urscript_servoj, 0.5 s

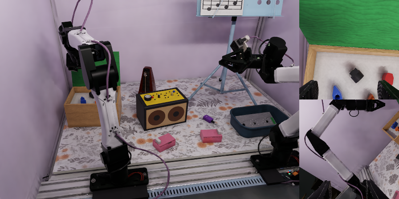R joints 2 63 37 47 -82 72, 237 -129 345, 11 99 4, 62 -3 -78, 30. L joints 22 102 103 -55 16 18, 445 433 255, 62 -5 -79, -4 -100 3, 53. Camera -568 289 688, 84 -13 -52, -15 -99 1
servoj([0.0362, 1.1007, 0.6480, 0.8171, -1.4286, 1.2558]) # right
rq_move(174) # right
servoj([0.3825, 1.7877, 1.7947, -0.9551, 0.2801, 0.3209]) # left
rq_move(111) # left

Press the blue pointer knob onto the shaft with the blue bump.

rq_move(173) # right
servoj([0.3423, 1.7304, 1.6811, -1.0798, 0.2010, 0.3849]) # left
rq_move(108) # left
